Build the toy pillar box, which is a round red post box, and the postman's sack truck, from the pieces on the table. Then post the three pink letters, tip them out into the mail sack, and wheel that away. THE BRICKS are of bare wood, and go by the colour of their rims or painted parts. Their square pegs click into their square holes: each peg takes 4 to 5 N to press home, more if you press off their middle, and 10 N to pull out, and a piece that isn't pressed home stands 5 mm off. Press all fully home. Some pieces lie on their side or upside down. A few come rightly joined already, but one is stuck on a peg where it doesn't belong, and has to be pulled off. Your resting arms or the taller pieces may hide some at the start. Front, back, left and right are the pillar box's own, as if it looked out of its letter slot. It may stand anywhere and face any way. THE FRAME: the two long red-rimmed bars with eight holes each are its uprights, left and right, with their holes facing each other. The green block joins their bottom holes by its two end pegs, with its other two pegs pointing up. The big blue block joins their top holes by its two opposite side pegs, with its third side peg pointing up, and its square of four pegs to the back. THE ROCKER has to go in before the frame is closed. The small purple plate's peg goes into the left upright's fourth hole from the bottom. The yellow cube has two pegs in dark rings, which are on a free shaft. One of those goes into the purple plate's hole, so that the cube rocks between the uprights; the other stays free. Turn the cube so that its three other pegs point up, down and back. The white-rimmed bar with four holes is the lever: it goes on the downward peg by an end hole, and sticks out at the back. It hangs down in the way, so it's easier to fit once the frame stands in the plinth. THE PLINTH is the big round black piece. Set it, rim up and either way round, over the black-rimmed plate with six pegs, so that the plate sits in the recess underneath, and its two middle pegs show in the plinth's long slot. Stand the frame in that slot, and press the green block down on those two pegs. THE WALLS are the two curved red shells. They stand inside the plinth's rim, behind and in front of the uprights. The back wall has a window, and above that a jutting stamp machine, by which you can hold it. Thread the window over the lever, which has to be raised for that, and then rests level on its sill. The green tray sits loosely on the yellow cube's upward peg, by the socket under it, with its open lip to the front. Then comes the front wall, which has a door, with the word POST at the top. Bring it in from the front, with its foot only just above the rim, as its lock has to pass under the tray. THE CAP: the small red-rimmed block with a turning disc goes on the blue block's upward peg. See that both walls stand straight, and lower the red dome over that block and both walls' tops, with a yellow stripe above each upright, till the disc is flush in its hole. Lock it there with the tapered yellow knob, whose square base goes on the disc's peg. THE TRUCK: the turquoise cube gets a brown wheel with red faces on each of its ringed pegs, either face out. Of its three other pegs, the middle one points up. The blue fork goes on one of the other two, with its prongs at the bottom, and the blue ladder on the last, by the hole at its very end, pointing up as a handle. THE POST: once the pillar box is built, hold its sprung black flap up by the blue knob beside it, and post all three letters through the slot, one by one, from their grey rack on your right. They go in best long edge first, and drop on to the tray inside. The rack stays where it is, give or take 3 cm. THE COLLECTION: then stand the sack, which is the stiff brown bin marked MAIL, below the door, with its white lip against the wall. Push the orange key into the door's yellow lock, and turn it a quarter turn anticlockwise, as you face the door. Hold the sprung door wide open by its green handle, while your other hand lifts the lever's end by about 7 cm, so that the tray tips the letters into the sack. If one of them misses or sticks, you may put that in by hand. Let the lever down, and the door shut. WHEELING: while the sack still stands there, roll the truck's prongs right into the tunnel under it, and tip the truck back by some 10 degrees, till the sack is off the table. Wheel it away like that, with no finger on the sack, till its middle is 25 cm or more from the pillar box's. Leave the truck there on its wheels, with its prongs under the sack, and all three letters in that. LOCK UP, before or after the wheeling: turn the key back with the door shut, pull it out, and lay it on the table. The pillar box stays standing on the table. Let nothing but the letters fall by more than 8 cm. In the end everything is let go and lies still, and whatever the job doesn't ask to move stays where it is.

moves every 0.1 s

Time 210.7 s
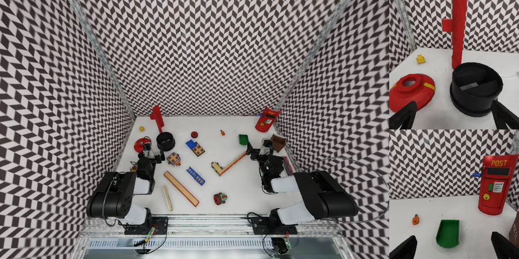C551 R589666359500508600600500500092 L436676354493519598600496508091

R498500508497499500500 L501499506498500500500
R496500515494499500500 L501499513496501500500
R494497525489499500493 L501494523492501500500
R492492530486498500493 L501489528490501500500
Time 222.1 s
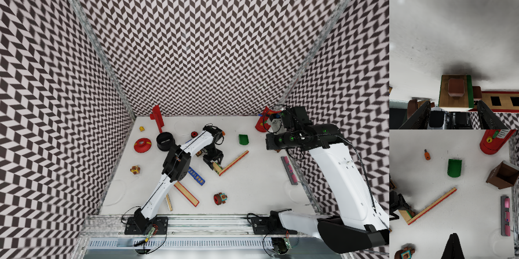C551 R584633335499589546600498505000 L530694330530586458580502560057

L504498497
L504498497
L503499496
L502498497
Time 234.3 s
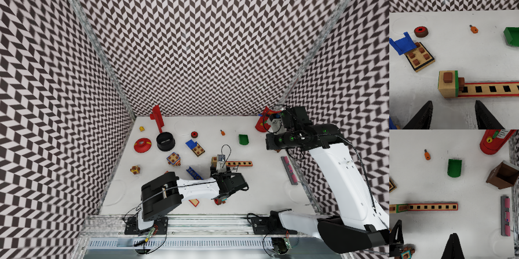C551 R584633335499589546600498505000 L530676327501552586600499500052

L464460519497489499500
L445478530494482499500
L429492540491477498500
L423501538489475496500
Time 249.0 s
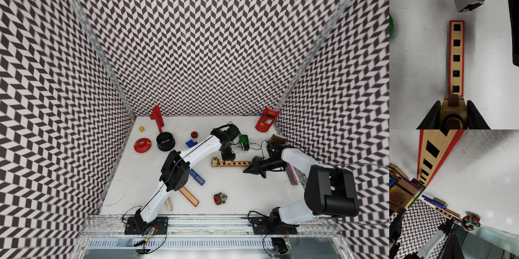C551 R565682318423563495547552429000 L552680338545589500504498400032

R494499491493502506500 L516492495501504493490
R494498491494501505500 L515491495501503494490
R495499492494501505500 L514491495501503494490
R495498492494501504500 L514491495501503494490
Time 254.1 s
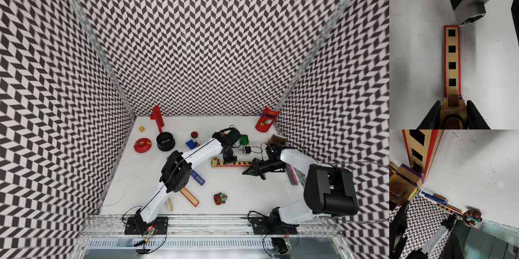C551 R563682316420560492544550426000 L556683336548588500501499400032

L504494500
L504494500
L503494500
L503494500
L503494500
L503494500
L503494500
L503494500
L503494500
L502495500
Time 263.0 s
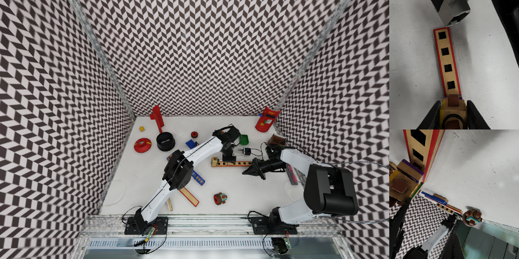C551 R563682316420560492544550426000 L556684336548587492484499401032

L499502500
hold
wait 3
L498506499499500501490
L497512499
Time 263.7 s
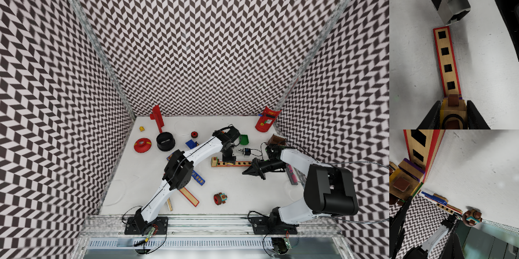C551 R563682316420560492544550426000 L556685336548587492484499401032

L493521496497501504490
L489527494496501506490
L490524495496500507490
L487531493495500509490
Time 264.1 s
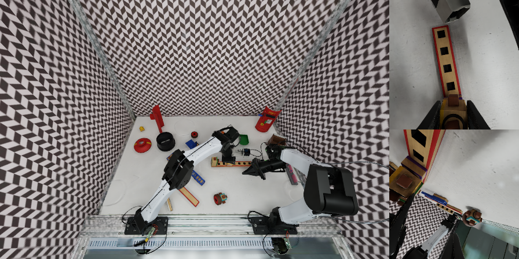C551 R563682316420560492544550426000 L556686336549587491484499401032

L484536492495500511490
L482540491494499512490
L482541491494499513490
L480544490493499514490
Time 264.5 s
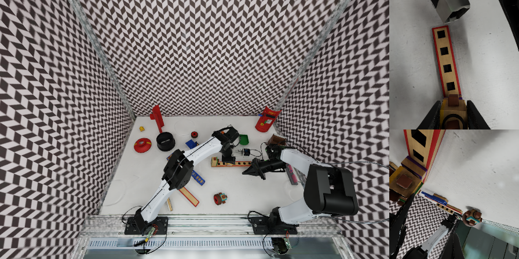C551 R563682316420560492544550426000 L556686336549587491484499401032

L479546489493499515490
L478549488492499515490
L477551487492499516490
L475554486491499517490
L474556485491499518490
L474556486491499518490
L475555486491499518490
L475555486491499517490
L475555486491499517490
L475555486491499517490
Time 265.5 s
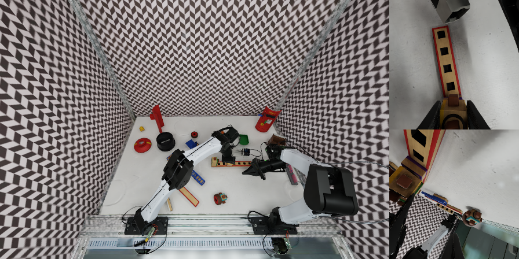C551 R563682316420560492544550426000 L556686336550586491484499401032

L475556486491499518490
L475556486491499518490
L475555486491499518490
L475555486491499518490
L480544489493499514490
L486533492495499510490
L492520495497500506490
L497508497498500503490
L499502498500500501490
L502495500501500499490
L501495500
L501496500
L501496500
L501496500
L501496500
L501496500
L501496500
L501496500
L501496500
L501496500
L501496500
L501496500
L501496500
L501497500
L501496500
L501497500
L501496500
L501497500
L500496501
L500496501
L500497501
L501496500
L501497500
L501496500
L500497500
L500497501500500500540
L500497501501500500540
L501496500500500500539
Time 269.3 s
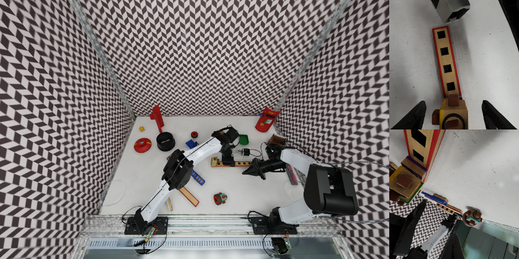C551 R563682316420560492544550426000 L556686336550586491484499401069

L501496500500500500508
L501496500
L501496500
L501496500
L501496500
L501496500
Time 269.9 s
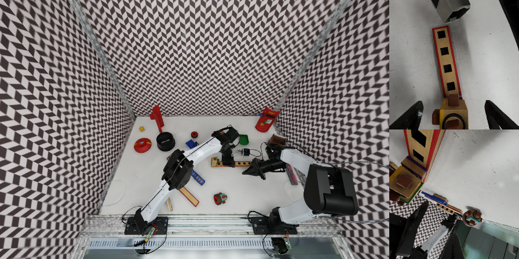C551 R563682316420560492544550426000 L556686336550586491484499401076

L501496500
L501497501
hold
hold
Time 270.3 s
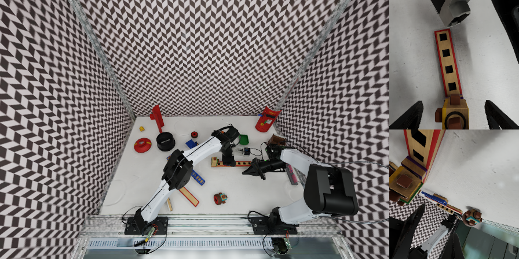C551 R563682316420560492544550426000 L556685337550586492484500401076

L499503499
L499503499
L499503499
L499503499
L499503499
L499503499
L499503499
L499503499
L500503499
L499503499
L499502500
L499503500
L500502499
L500502499
L500502500
L500502500
L500502500
L500502500
hold
L500502500
L498498500
L495494501
L493489501
L491485502
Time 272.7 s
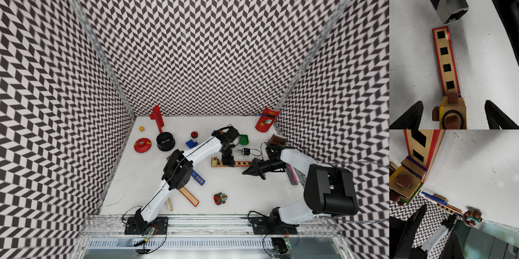C551 R563682316420560492544550426000 L555685336549587490484498401076

L489478503
L488471505502500498500
L486462505503500497500
L485454505503500495500
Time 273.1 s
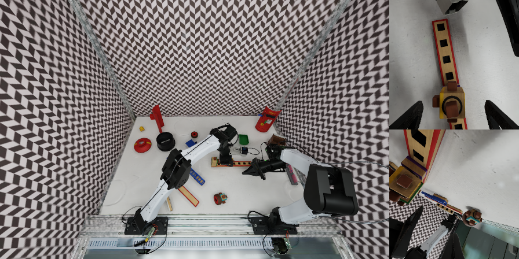C551 R563682316420560492544550426000 L551683337547588490485497401076

L481449505503496496500
L477448504502491496500
L471447502501484497500
L466449501500478498500
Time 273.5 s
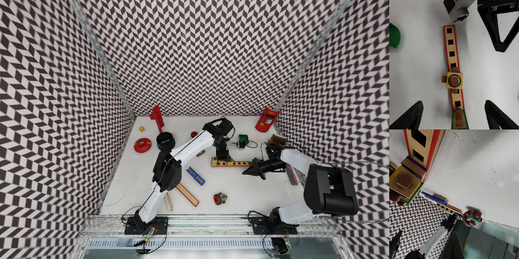C551 R563682316420560492544550426000 L545669337551586496493499400076

L458449501500471497500
L452449502500466496500
L447450501500462494500
L447449502501459492500
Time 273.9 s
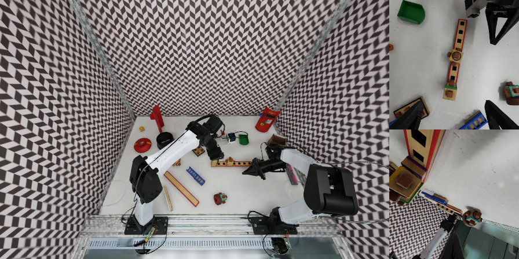C551 R563682316420560492544550426000 L529655335551586510524497403076

L446454499501458490500
L445460497501458489500
L445468496501458487500
L445472496501458486500
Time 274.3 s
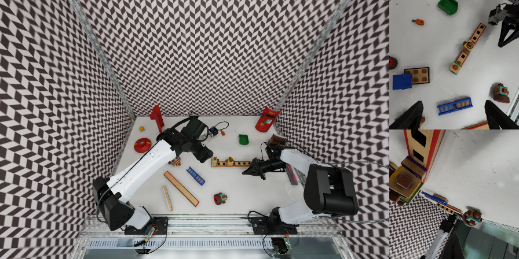C551 R563682316420560492544550426000 L511644330550581530559493420076

L451480501500458486500
L457484506498458486500
L474497525493459490500
L487507539487460495500
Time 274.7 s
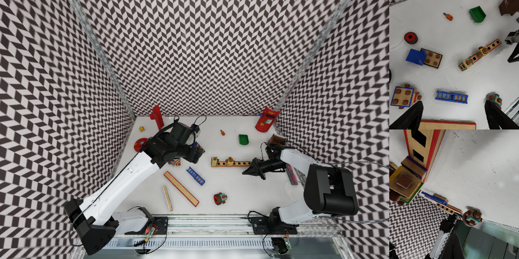C551 R563682316420560492544550426000 L499640328545578543581484444076

L497518550484461499500
L499524553482461501500
L495530549482461502500
L491532546483461504500
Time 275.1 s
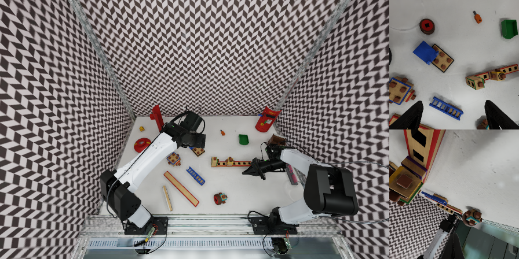C551 R563682316420560492544550426000 L501648345529586541595477481076

L488537543484461505500
L486541540485461507500
L483543533487463507500
L482541527489465508500
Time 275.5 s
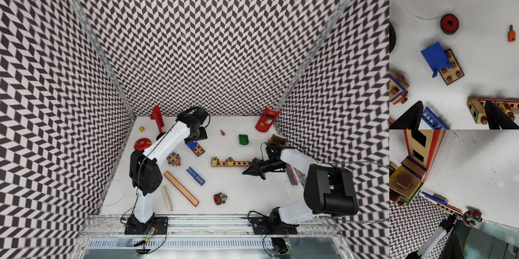C551 R563682316420560492544550426000 L500663360510594532596482523076

L481536520491470508500
L482531518493473508500
L482528514494477508500
L482526512495480508500
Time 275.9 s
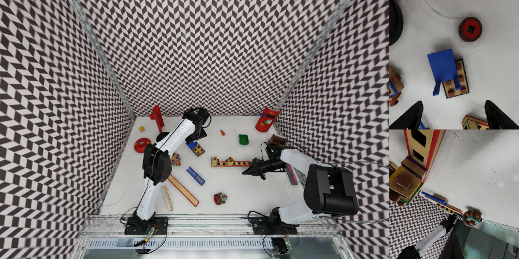C551 R563682316420560492544550426000 L497673366498597525588489547076

L483524509496483508500
L483522508496485507500
L484519506497487507500
L485517506498489507500
